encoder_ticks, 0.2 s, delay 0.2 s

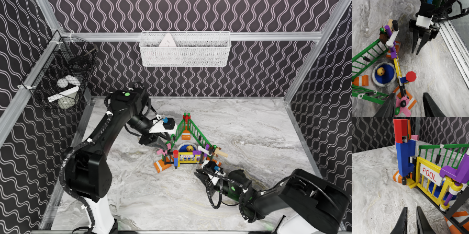R joints 47 91 12 64 -7 -1, 233 -26 97, 57 78 -25, 81 -59 -1, 13. L joints -15 105 101 -87 46 90, 290 98 230, -20 -68 -70, -96 27 1, 39. Camera -125 56 891, 63 1 -78, 0 -100 -1
2582,3086,2186,2775,1966,2037,13,1876,3242,3202,1057,2571,3069,39

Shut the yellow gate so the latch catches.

2574,2881,2162,2451,1951,2035,50,1923,3189,3195,1077,2573,3050,61
